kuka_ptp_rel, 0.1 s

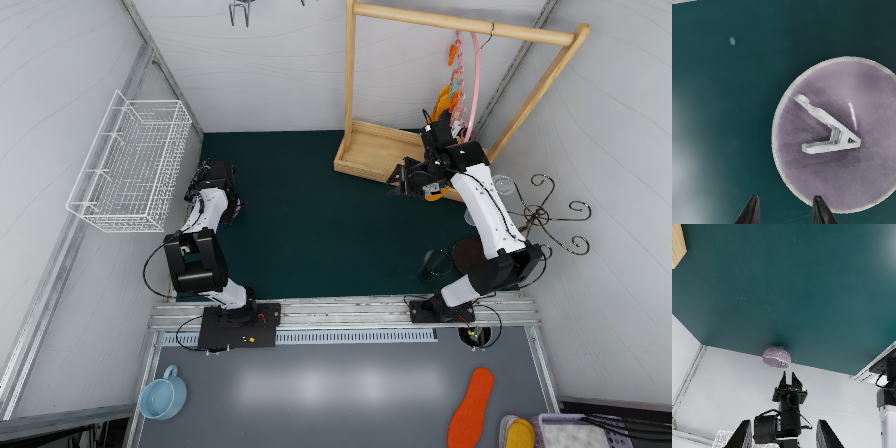R joints 17 87 97 -76 -31 111, 287 -127 287, 19 59 -78, -98 2 -22, 33. L joints 7 89 62 -46 -19 -70, 319 400 103, 23 35 -91, 96 -20 17, 28. Camera -179 31 985, 45 -1 -89, -2 -100 0

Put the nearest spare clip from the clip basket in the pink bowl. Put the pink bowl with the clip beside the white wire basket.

R: GRIP(32.8)
L: PTP_REL {A1 -0.27, A2 -0.09, A3 0.34, A4 -0.63, A5 -0.01, A6 -0.09}
L: GRIP(28.7)
